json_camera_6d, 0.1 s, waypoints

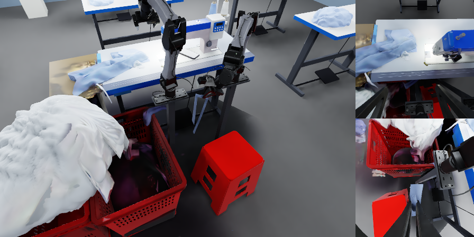R 136 -117 1040, -62 55 55, -27 -82 51, 10. L -181 -520 1144, -18 22 96, 94 -25 24, 92. Camera 815, 1 -67 -74
{"right": {"position": [0.136, -0.117, 1.040], "rotation": [-0.733, -0.163, -0.661, -0.274, -0.818, 0.506], "gripper": 0.010}, "left": {"position": [-0.181, -0.520, 1.144], "rotation": [-0.297, -0.941, 0.162, 0.937, -0.254, 0.239], "gripper": 0.092}}

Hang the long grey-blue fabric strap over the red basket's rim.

{"right": {"position": [0.108, -0.102, 1.030], "rotation": [-0.749, -0.159, -0.643, -0.237, -0.842, 0.484], "gripper": 0.007}, "left": {"position": [-0.181, -0.520, 1.143], "rotation": [-0.297, -0.941, 0.162, 0.937, -0.255, 0.238], "gripper": 0.092}}
